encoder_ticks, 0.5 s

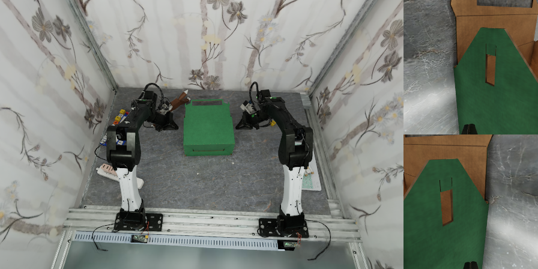R joints 8 133 111 -62 -41 6, 451 -127 72, -1 66 -75, 8 -75 -66, 0. L joints -3 122 95 -52 42 -9, 433 182 79, 9 -66 -75, 1 -75 66, 0. Camera -122 33 974, 50 2 -86, 4 -100 0
2140,3557,3315,1346,1583,2111,0,2019,3433,3133,1453,2526,1946,0

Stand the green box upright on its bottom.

2177,3549,3283,1414,1573,2161,0,1976,3451,3127,1499,2540,1913,0
